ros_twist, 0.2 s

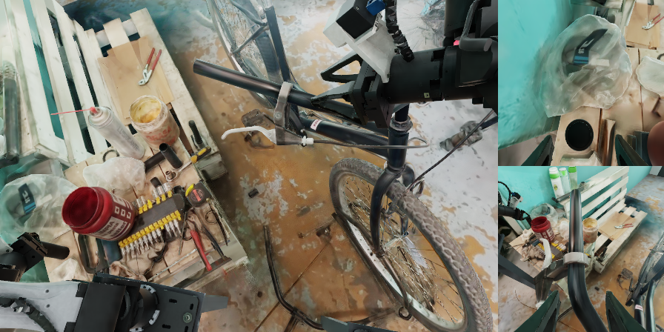R 336 -29 481, 17 84 -51, 98 -21 -2, 46. L 63 594 162, 46 55 -70, 76 -65 -1, 60. Camera 58 2 827, 38 14 -91, 18 -98 -8

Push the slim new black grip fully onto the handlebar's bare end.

right_twist: {linear: {x: 0.003, y: 0.000, z: 0.000}, angular: {x: -0.03, y: 0.00, z: -0.01}}
right_gripper: {position: 0.046}
left_twist: {linear: {x: 0.000, y: 0.001, z: 0.002}, angular: {x: 0.00, y: 0.00, z: 0.00}}
left_gripper: {position: 0.059}
